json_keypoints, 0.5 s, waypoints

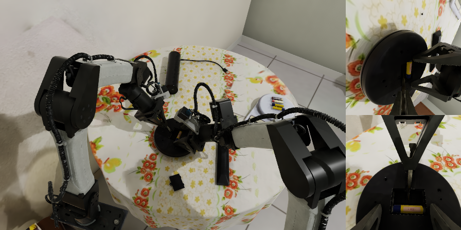R 315 77 48, 7 83 -56, 100 -9 0, 68. L 327 141 75, -7 -65 -76, -7 -75 66, 5. Camera -113 -15 712, 60 17 -78, 27 -96 0
{"right": {"points": [306.1, -21.9, 114.4, 271.2, 81.3, 47.7, 358.4, 73.5, 47.4]}, "left": {"points": [334.8, 219.5, 165.4, 325.8, 131.9, 82.9, 327.6, 150.6, 66.6]}}

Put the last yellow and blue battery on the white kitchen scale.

{"right": {"points": [303.6, -26.2, 91.9, 265.2, 73.9, 22.1, 353.4, 64.4, 16.5]}, "left": {"points": [335.2, 219.4, 165.0, 327.1, 133.5, 80.9, 328.7, 148.6, 67.8]}}
